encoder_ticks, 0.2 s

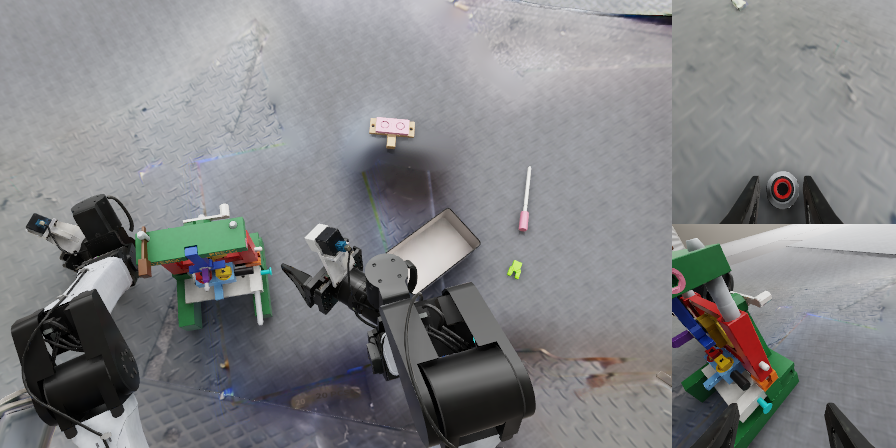R joints -2 117 26 71 -38 -1, 395 -72 149, 76 59 -27, 56 -81 -19, 63. L joints 7 159 106 10 -39 -32, 588 351 18, 47 70 -54, 83 -55 0, 33. Camera 165 -64 875, 34 -10 -93, -29 -96 0
2028,3378,2346,2853,1618,2032,63,2129,3860,3249,2159,1599,1685,33

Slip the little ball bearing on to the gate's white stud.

2028,3378,2346,2853,1618,2032,63,2129,3862,3251,2161,1599,1685,33
